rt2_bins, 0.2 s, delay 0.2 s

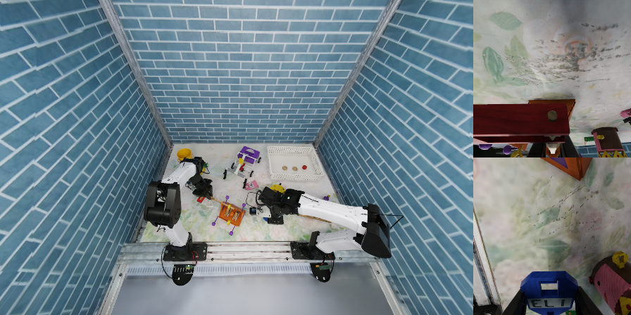R 137 -102 97, 13 11 -99, 99 -5 12, 48. L 247 208 87, -18 -37 -91, 89 -45 1, 15. Camera -138 74 864, 65 -1 -76, -1 -100 1

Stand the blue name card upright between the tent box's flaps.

0 130 146 144 154 122 122 155 128 128 128 128 128 128 255
